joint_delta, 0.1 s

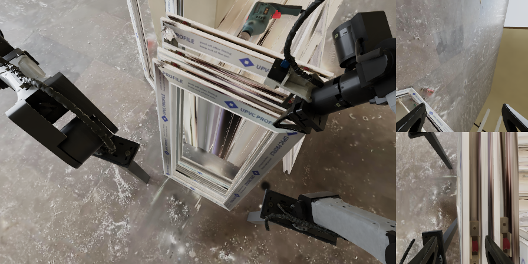R joints 27 72 77 -84 -26 -51, 162 -147 838, -4 46 -88, 98 -14 -11, 57. L joints 69 52 30 -14 -1 -94, 104 596 757, 26 77 -59, 15 57 81, 91. Camera -110 -45 1285, 35 13 -93, 34 -94 0

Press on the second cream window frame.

R520479506491452528513 L500500500500500500499
